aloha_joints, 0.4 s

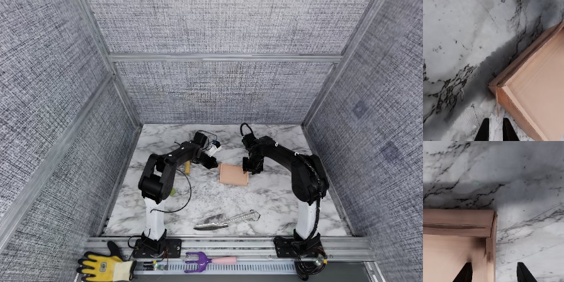R joints 25 115 88 -60 -5 33, 344 -128 47, 0 8 -100, -14 -99 -8, 42. L joints -22 117 81 -32 31 14, 386 51 53, 10 -60 -79, -70 -61 37, 13. Camera -124 72 881, 64 0 -77, 0 -100 0
[-0.387, 2.039, 1.410, -0.559, 0.544, 0.245, 0.14, 0.434, 2.015, 1.534, -1.047, -0.085, 0.568, 0.45]

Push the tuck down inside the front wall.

[-0.390, 2.039, 1.414, -0.550, 0.546, 0.250, 0.14, 0.434, 2.015, 1.534, -1.047, -0.085, 0.568, 0.45]
